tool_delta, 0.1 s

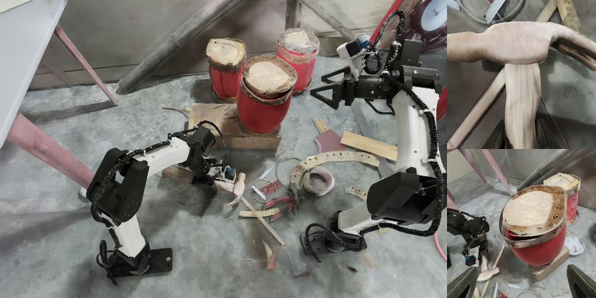R 253 492 508, -82 35 45, 54 26 80, 93. L -48 818 362, 43 89 -16, -28 -4 -96, 33. Camera 862, -2 85 53, 100 3 0

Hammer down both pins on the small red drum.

R500500500500500500501 L491535523483506496467
